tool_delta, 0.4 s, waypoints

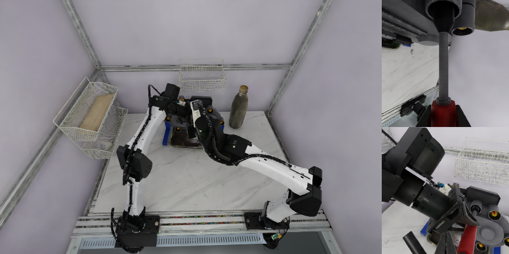R 7 473 445, -33 23 91, 94 -3 35, 0. L 37 572 538, 80 57 17, 50 -80 34, 24. Camera 881, 0 77 64, 100 0 0

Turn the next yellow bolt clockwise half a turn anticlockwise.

R446455501502502501500 L511504502499505503476
